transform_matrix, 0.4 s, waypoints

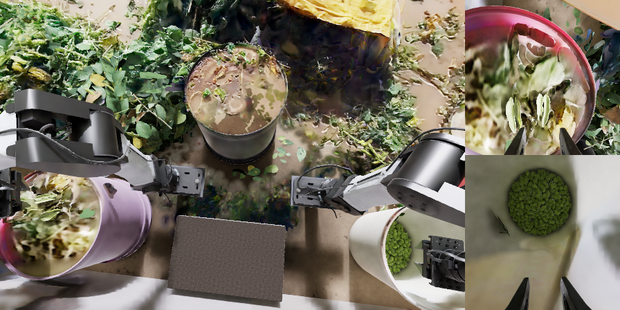R -137 -430 249, 1 1 -100, -100 7 -1, 34. L -89 495 375, -4 13 -99, 95 32 0, 36. Camera -83 -1 923, 23 7 -97, 9 -99 -5
right matrix: -0.066 -0.998 0.008 -0.137 -0.998 0.066 0.013 -0.430 -0.014 -0.007 -1.000 0.249; gripper: 0.034
left matrix: -0.320 0.946 -0.042 -0.089 0.937 0.323 0.132 0.495 0.138 0.003 -0.990 0.375; gripper: 0.036

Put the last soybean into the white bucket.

right matrix: -0.067 -0.998 0.012 -0.134 -0.998 0.067 0.021 -0.425 -0.021 -0.010 -1.000 0.321
